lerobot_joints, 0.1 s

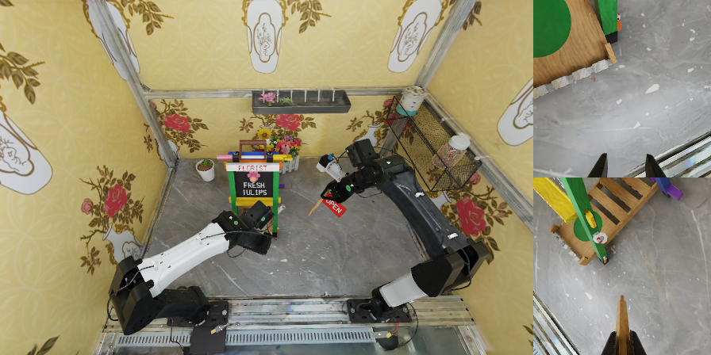R joints 18 87 96 -72 -24 -15, 296 -129 282, 23 53 -82, 66 -70 -26, 11. L joints -50 74 61 -55 0 -26, 182 86 157, 22 -28 -94, -41 -89 17, 29. Camera -140 64 889, 65 0 -76, -1 -100 -1
{"right_j1.pos": 17.7, "right_j2.pos": 87.3, "right_j3.pos": 96.0, "right_j4.pos": -72.4, "right_j5.pos": -24.1, "right_j6.pos": -15.0, "right_grip.pos": 11, "left_j1.pos": -50.2, "left_j2.pos": 74.4, "left_j3.pos": 60.7, "left_j4.pos": -55.1, "left_j5.pos": 0.3, "left_j6.pos": -25.6, "left_grip.pos": 31}

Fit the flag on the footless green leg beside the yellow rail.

{"right_j1.pos": 16.4, "right_j2.pos": 93.9, "right_j3.pos": 102.3, "right_j4.pos": -75.3, "right_j5.pos": -28.7, "right_j6.pos": 4.5, "right_grip.pos": 0, "left_j1.pos": -51.4, "left_j2.pos": 74.1, "left_j3.pos": 56.6, "left_j4.pos": -43.1, "left_j5.pos": -8.4, "left_j6.pos": -7.0, "left_grip.pos": 32}
